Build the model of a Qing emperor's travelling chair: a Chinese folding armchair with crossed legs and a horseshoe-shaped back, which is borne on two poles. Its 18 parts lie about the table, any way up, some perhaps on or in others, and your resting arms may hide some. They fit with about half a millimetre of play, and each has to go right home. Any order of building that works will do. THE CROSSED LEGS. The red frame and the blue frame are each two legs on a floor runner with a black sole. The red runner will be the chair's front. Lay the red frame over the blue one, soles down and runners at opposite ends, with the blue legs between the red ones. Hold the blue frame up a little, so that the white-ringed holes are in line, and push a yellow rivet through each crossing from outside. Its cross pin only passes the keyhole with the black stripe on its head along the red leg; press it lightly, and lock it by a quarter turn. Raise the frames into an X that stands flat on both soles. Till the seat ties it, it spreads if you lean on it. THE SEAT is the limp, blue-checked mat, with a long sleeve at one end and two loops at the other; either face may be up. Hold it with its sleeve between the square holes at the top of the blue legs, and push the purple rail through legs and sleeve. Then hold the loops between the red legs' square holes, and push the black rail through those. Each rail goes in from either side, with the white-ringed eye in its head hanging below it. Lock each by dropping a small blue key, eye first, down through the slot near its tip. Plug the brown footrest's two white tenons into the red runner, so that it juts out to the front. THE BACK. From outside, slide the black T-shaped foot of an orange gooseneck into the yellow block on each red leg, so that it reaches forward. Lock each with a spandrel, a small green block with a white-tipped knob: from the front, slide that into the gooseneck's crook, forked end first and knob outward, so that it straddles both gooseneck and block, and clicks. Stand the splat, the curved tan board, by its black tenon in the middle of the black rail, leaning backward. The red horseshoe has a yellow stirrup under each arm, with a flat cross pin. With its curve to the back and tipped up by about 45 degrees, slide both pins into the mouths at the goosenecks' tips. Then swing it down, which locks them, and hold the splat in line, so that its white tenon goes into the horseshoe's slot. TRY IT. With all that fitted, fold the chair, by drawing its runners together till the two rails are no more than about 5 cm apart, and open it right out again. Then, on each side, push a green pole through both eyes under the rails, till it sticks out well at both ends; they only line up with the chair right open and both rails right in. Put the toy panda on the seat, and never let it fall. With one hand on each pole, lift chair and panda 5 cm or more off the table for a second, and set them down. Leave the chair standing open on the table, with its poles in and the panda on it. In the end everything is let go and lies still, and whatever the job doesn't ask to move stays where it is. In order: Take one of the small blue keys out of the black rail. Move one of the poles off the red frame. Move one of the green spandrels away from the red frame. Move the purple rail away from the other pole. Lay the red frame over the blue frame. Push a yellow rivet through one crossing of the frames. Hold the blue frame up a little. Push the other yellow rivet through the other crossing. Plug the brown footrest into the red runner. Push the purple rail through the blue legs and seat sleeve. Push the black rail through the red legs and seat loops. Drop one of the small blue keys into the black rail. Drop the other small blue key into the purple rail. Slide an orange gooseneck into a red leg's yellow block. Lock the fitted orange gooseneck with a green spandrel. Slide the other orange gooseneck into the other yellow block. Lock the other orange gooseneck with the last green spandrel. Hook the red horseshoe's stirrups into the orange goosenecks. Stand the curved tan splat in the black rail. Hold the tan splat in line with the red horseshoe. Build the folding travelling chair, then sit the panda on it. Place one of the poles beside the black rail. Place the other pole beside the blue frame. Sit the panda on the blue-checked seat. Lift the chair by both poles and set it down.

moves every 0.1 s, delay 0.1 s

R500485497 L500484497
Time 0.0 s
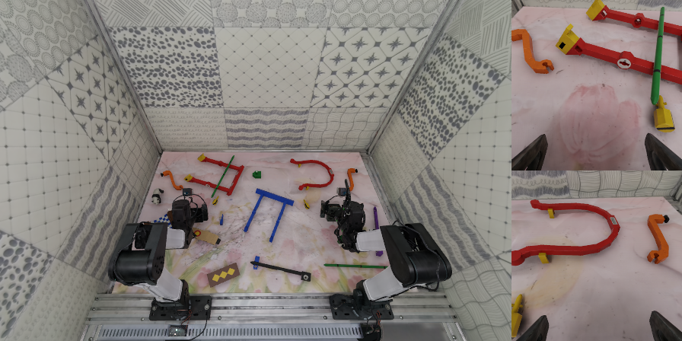C551 R585703373501544590600501498093 L433707373496555584600500505092

R500470494 L500469494
R499455490497500500500 L503452489496500500500
R499449489492500500500 L505446487491501500500
R498459485482500500500 L511452480481501499500
